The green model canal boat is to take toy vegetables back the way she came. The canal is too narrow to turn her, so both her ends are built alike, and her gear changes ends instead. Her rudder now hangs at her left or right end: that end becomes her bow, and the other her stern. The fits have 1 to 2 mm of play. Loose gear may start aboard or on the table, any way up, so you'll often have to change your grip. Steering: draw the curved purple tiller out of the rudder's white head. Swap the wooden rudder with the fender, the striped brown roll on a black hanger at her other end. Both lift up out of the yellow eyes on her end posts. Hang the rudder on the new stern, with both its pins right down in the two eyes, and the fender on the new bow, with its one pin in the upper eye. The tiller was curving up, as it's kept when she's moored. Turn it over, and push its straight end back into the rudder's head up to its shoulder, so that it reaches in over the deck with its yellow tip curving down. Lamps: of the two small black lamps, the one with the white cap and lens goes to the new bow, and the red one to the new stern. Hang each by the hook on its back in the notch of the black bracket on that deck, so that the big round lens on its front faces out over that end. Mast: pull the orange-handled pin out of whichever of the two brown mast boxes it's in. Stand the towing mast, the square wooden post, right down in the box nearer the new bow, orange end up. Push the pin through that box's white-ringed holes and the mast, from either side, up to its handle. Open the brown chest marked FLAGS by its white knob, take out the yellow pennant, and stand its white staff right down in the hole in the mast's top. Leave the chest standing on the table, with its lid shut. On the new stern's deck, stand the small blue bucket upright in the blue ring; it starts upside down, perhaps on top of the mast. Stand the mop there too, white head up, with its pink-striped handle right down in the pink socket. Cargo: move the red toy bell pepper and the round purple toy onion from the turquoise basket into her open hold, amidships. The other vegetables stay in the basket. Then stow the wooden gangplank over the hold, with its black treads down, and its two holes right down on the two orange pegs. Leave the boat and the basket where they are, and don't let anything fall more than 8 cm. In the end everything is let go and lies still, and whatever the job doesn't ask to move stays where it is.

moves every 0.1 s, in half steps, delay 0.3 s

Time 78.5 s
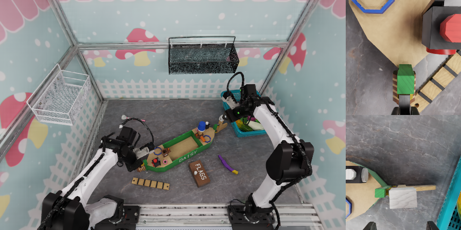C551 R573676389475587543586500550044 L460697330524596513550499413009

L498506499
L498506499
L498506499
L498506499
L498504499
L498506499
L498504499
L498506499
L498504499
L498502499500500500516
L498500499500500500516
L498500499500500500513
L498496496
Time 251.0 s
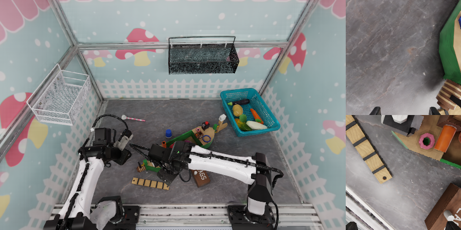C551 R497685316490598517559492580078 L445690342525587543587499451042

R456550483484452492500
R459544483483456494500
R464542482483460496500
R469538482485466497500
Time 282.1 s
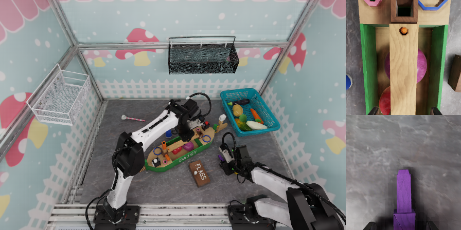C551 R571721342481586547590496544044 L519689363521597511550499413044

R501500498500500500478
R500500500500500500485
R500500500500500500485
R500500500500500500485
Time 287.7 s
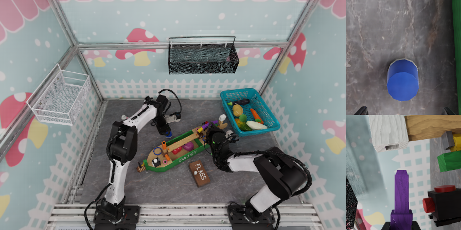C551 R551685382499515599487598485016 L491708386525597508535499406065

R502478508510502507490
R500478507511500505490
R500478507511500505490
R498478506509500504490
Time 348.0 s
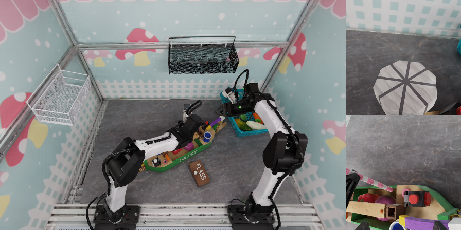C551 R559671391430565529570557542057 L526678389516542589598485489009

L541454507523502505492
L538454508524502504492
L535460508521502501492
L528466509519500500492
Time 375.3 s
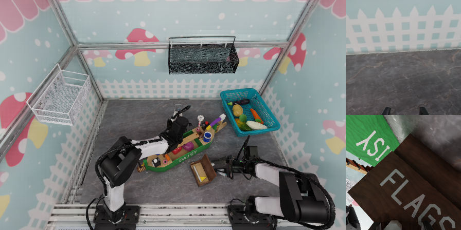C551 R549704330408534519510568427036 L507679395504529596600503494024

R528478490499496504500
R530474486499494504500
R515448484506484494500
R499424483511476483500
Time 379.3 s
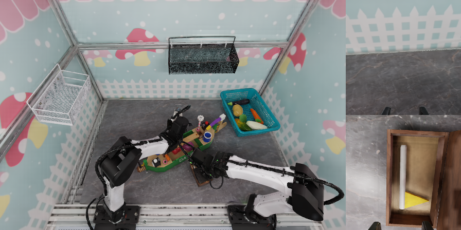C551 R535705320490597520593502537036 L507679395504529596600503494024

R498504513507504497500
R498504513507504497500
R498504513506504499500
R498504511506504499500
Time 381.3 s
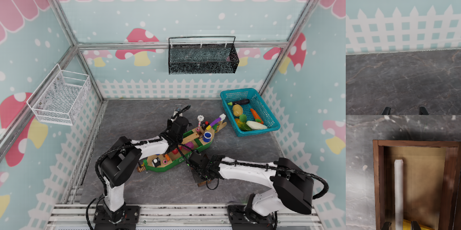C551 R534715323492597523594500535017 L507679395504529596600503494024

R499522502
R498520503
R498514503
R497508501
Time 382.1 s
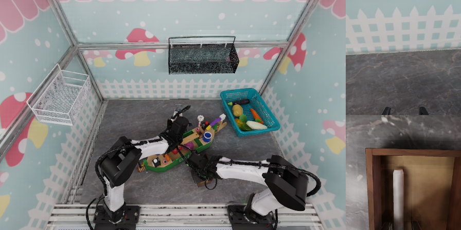C551 R534720325491597523594500534017 L507679395504529596600503494024

R498504499
R498504499
R498504499
R498504499
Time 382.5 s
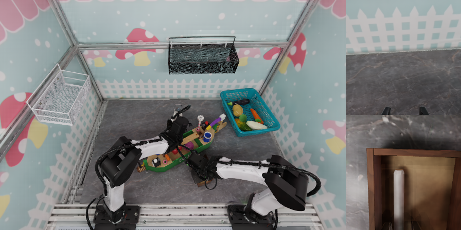C551 R534720325491597523594500535017 L507679395504529596600503494024

R498504499
R498504499
R498504499
R498504499498498503483
R498504499498498503483
R498504499496498502494
R499504497496500502494
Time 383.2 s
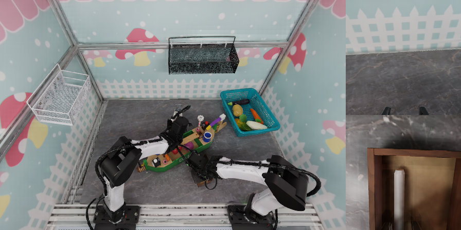C551 R534720325491597523594500535012 L507679395504529596600503494024

R499504497497500501494
R499504497
R499504497
R498504496
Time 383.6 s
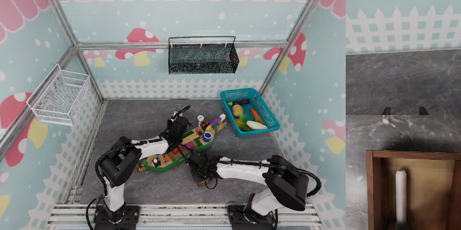C551 R534720325491597523593501536007 L507679395504529596600503494024

R498504496
R498504496
R499504497
R498504496
R498504496
R498504496
R499504497
R498504496
R498504496
R498504496
R499492497 L482490502498498499500
R501482498500500500494 L462482504496496499500
R500470500 L438468507493494500500
R501458498 L422456506491492499500
R500454500 L434456502492494497500
R498442503 L433470500491496499500
R498436503 L432486499487496501500
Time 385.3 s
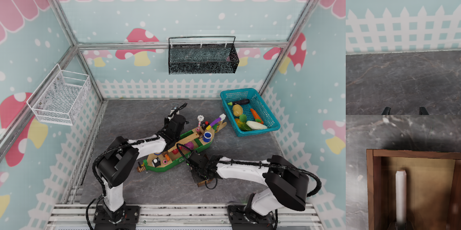C551 R534719324491597522593500536007 L499675398500530595600503499024

R502444501 L443494496486498503500
R500430500499502502494 L436496496487496501500
R500418500497504501494 L437496495487498501500
R483402501489512510494 L434502495487498501500
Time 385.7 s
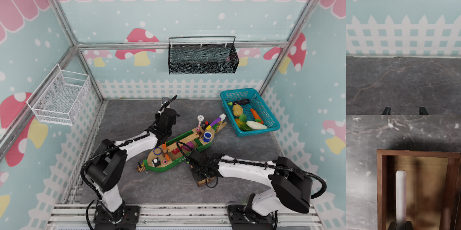C551 R533713325490597522593502536007 L488670400495533594600502504024

R471396500480520516494 L435504498488498500500
R482424495481520511494 L461506494490500501500
R480432490473524511494 L471508493490502501500
R479438484466528511494 L474506493491502499500
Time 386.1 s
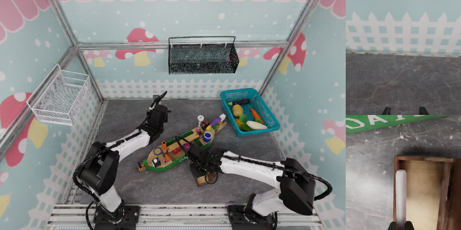C551 R529702326485597520594508533007 L476670401491536593600503509024

R483448489472524510494 L479502491493502500500
R478440490470526514494 L477500492
R474440488465528513494 L478498493496502499500
R466434497460532517494 L484498492
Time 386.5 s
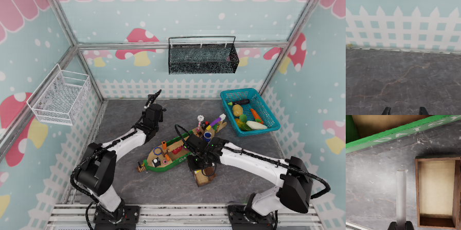C551 R523692327478597512596519522007 L472672401490540591599503510024

R465436499458534520494 L490496493
R471444498455536518494 L498494492
R469446496452534519494 L501496491
R466446497452534519494 L501496491
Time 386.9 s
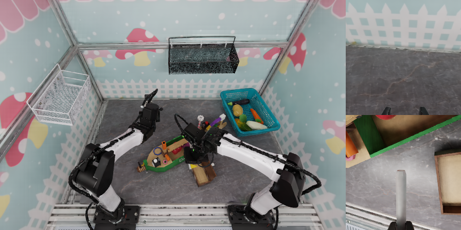C551 R518685329471596502595529508007 L469672401489541591599503511024

R466444497452532519494 L499494490
R466442497449532519494 L500494493
R466440497449532519494 L501496496
R466440497448530518494
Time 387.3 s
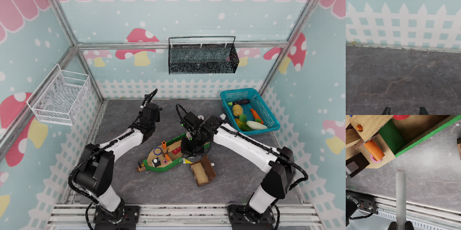C551 R511678332459590488591539483007 L469672401490541591599502510024

R464438496446530517494
R462436497445528519494
R463436495443528518494
R464436496443526518494
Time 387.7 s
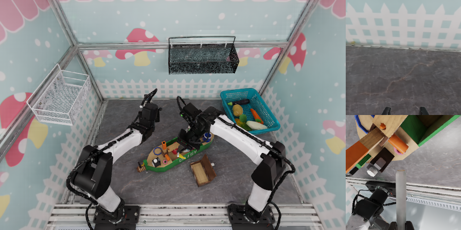C551 R505672335447582477582542461007 L469671400491542590600503509024

R464434496441526517494
R463434498440524518494
R463432498440524518494
R470440502439520517494
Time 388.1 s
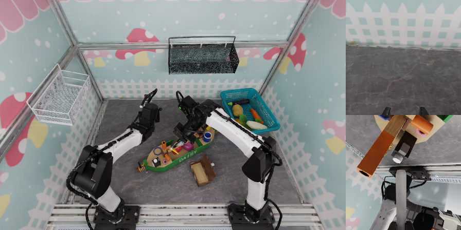C551 R499666337438572469573539444007 L469671400491542590600503509024

R475446505439518517494
R483458508442516515494
R489468510445514514494
R491468511451512516494
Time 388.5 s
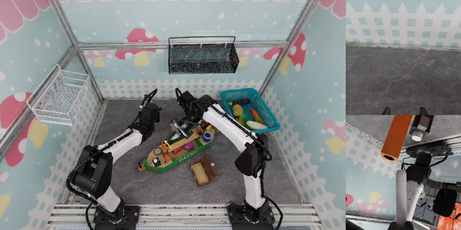C551 R492660341427555460561527426007 L469671400491542590600503509024

R490470512456510517494
R492474512459508516494
R492480509462506514494
R495492504466504511494
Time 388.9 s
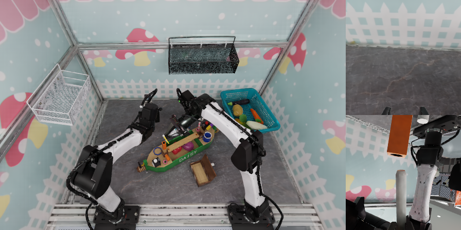C551 R490658344421542455554513417007 L469671400491542590600503509024

R496496502470504509494
R498498499476502508494
R500494500483500508494
R501494498488500507494
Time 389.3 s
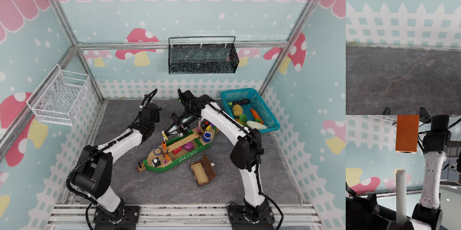C551 R489658346418534453551506414007 L469671400491542590600503509024

R501498496490500505494
R502498494489500502494
R503488492491500503494
R504488493492500502494
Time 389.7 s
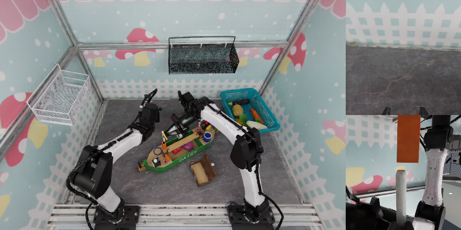C551 R489661347417530453550503414007 L469671400491542590600503509024

R505488492492500502494
R505488492491500499494
R505488492491500499494
R507488493494500498494
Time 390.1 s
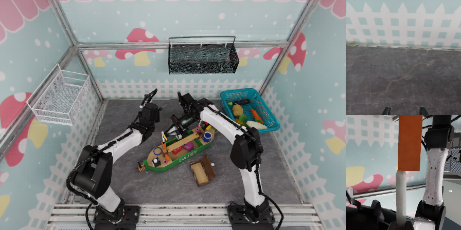C551 R488661347417528452550503414007 L469671400491542590600503509024

R507488493
R504488493
R503488495
R501488496
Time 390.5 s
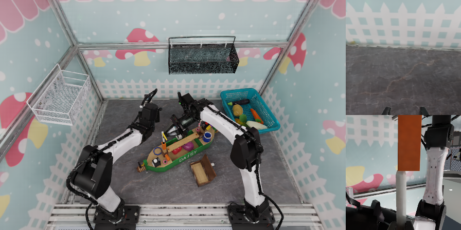C551 R489661347417527452550501414007 L469671400491542590600503509024

R499488497
R501488498
R498490499
R500490500
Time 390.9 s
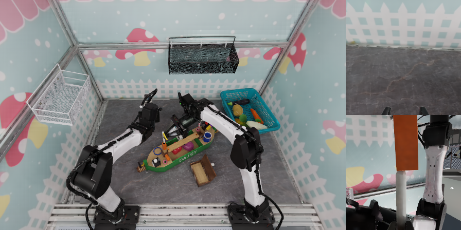C551 R489661346417527451550499414007 L469671400491542590600503509024

R499490502
R499490502
R500492500
R500496500
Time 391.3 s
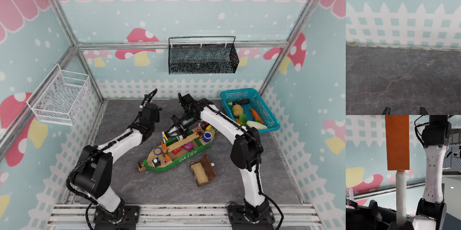C551 R489661346417527451550498414007 L469671400491542590600503509024

hold
hold
hold
R498506499
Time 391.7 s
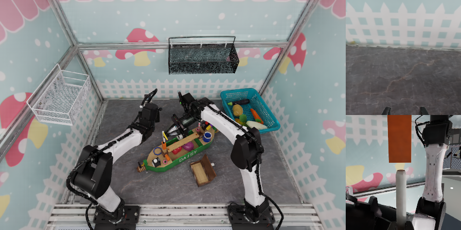C551 R489660346417527452550500414007 L469671400491542590600503509024

R498510499
R500514500
R500516500
R500522500
R499524502
R501520503
R501516503
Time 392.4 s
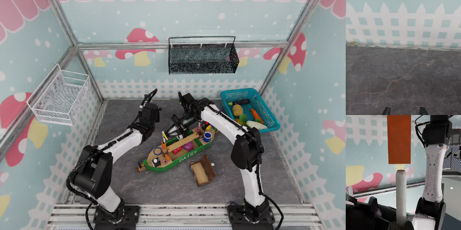C551 R489660346417527452550500414007 L469671400491542590600503509024

R500516500
R500516500
R500514500
R499514502
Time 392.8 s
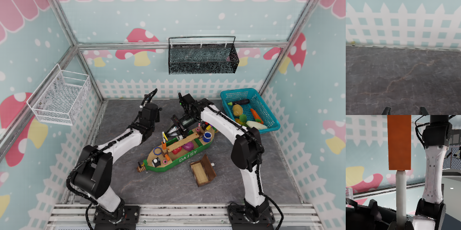C551 R489661346417527452550500414007 L469671400491542590600503509024

R499514502
R500514500
R501512503
R501512503
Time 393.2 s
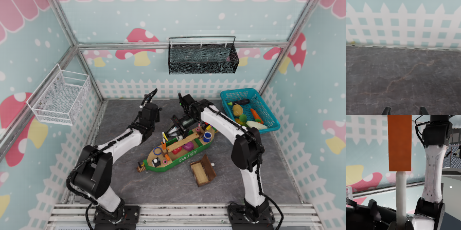C551 R489661346416525451551501414007 L469671400491542590600503509024

R501512503
R501512503
R501512503
R499512502
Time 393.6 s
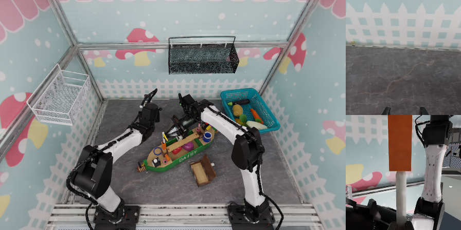C551 R489661346416525451551501414007 L469671400491542590600503509024

R499512502
R501512503
R499506502
R498500499498500499494
R498496499
R498492499
R497490498
R494490498
R496490499
R496490499
R496490499
R497490498
R497490498
R497490498
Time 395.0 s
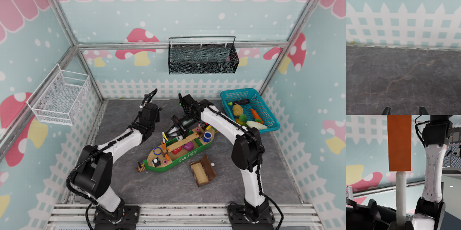C551 R489661346416525451550500414007 L469671400491542590600503509024

R497490498
R498490496
R498490496
R498490496
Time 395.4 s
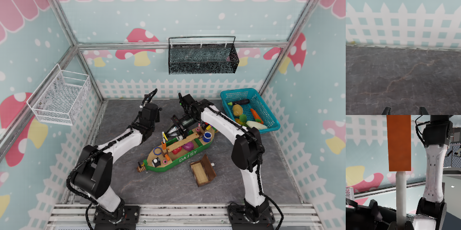C551 R489661346416526452550499413007 L469671400491542590600503509024

R498490496
R498490496
R499490497
R499492497
R499490497
R499492497
R499492497
R501492498
R501492498
R500492500
R500492500
R500492500
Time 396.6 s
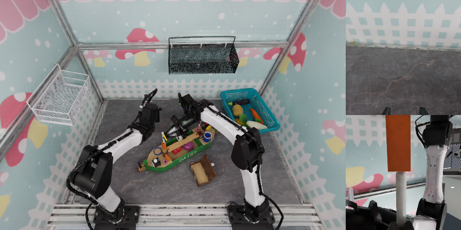C551 R489661346417526452550499413007 L469671400491542590600503509024

R500496500
R499498502
R500506500
R500512500
R501512498
R502512497
R502510497
R502508497
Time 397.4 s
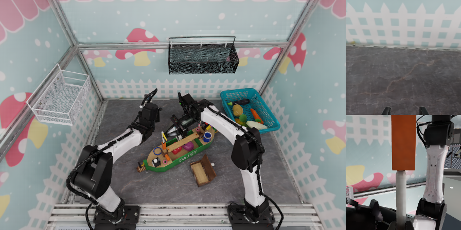C551 R488661346416526452550501413007 L469671400491542590600503509024

R502508497
R502508497
R501506498
hold
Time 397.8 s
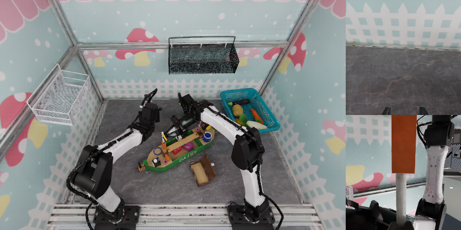C551 R488662346416526452550501413007 L469671400491542590600503509024

hold
hold
R500510500502500501494
R500516500
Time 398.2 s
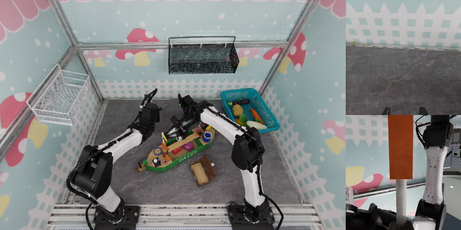C551 R488663346416525451550500413007 L469671400491542590600503509024

R502520501
R501514503
R499512502
R501514503
R501518503
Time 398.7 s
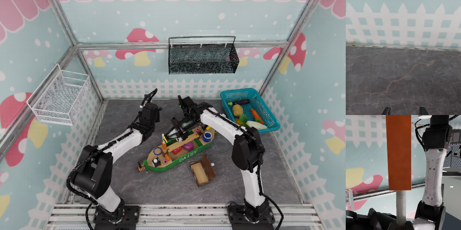C551 R489665346416525451550500414007 L469671400491542590600503509024

R501516503
R501512503
R501506503
R501504503
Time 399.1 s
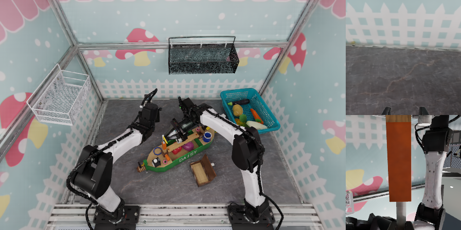C551 R489667345416525451550500414007 L469671400491542590600503509024

R501506503
R501506503
R501506503
R501506503
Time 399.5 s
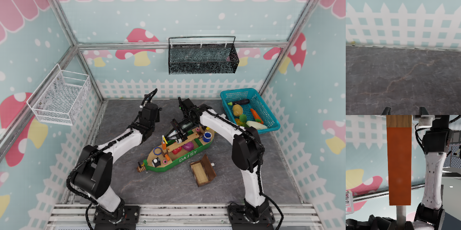C551 R489668346416525451550501414007 L469671400491542590600503509024

R501504503
R501504503
R501504503
R501504503
R501504503
R501504503
R502504501501500498516
R500502500500500500516
R500502500500500500513
hold
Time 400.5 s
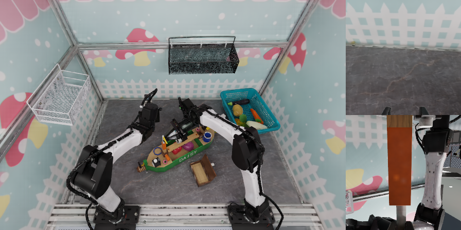C551 R489668346416525451550501414008 L469671400491542590600503509024

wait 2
R508500505
R517498511
R523496515
R527492520
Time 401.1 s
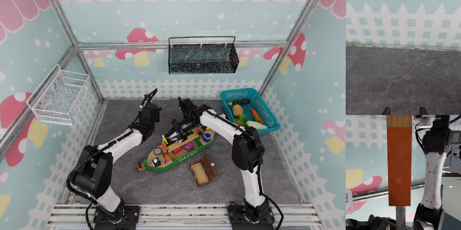C551 R489668345416525451551501414021 L469671400491542590600503509024

R537496527
R546502525
R563498510499504497500
R576488493508508498500
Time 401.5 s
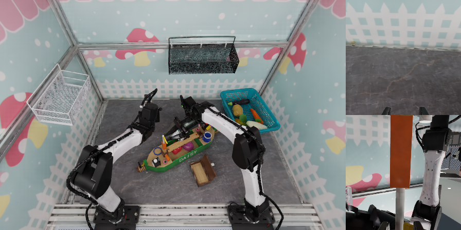C551 R492665347416525452551505414021 L469671400491542590600503509024

R568484484510508499500
R571476479522512503500
R574484479528514504500
R556498484522510503500
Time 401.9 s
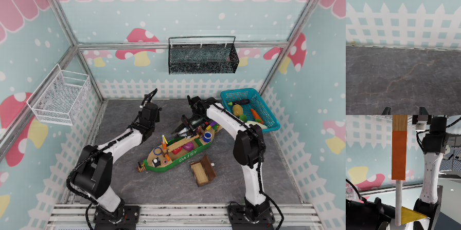C551 R503665350414527456547505412021 L469671400491542590600503509024

R554508494527512503500
R557522494529512502500
R551526491523510501500
R557522494529512502500
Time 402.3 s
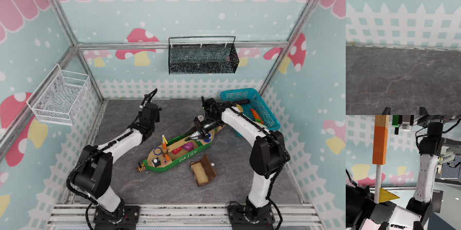C551 R513663346412530464541513410021 L469671400491542590600503509024

R558526495533512505500
R551530491527510503500
R552532493529510502500
R552538493532510502500
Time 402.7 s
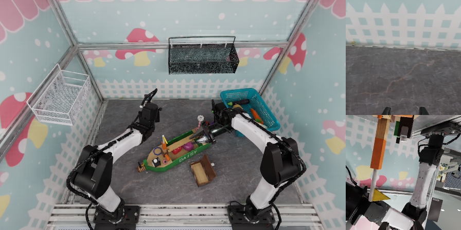C551 R521667343410533473535522409021 L469671400491542590600503509024

R546536492528508501500
R552536493528510501500
R555540493529510502500
R548538493525508502500
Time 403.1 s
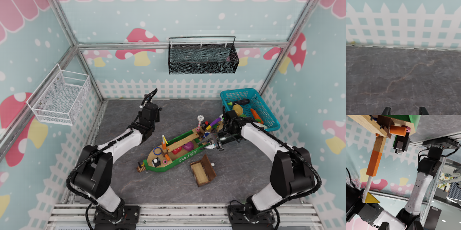C551 R531673339408535482529531409021 L469671400491542590600503509024

R550540489526508500500
R551542488531506501500
R549540484526506500500
R552542482529508500500
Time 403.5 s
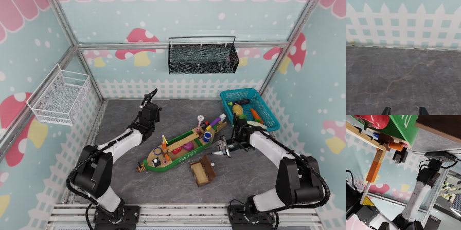C551 R540680337407536493522541412021 L469671400491542590600503509024

R553544477532508499500
R549540477529508500500
R547538478529506500500
R542534480526504500500
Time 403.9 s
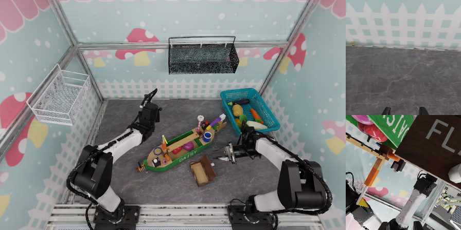C551 R548687334407536502518550415021 L469671400491542590600503509024

R539532477521504501500
R531530475515504503500
R522526476511502502500
R517522478508502503500
